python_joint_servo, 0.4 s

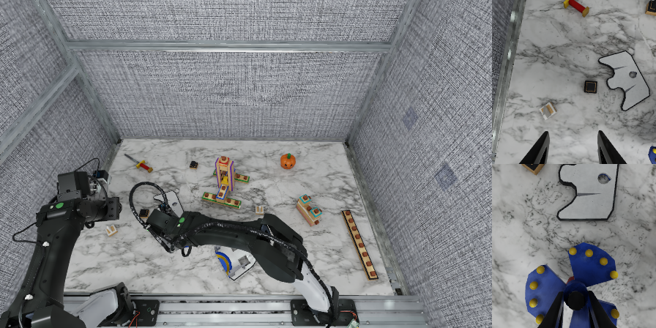R joints 70 123 100 -42 16 30, 217 162 75, 39 28 -88, 59 -80 1, 23. L joints 17 60 54 -51 5 10, 265 365 175, 54 7 -84, 9 -100 -3, 47. Camera -128 -60 869, 64 -1 -77, 0 -100 1
right.servo_j([1.227, 2.144, 1.739, -0.733, 0.282, 0.526])
right.gripper.move(0.023)
left.servo_j([0.292, 1.055, 0.947, -0.888, 0.088, 0.178])
left.gripper.move(0.047)

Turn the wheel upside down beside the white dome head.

right.servo_j([1.207, 1.951, 1.753, -0.911, 0.277, 0.509])
right.gripper.move(0.000)
left.servo_j([0.222, 0.964, 0.861, -0.786, 0.145, 0.299])
left.gripper.move(0.046)
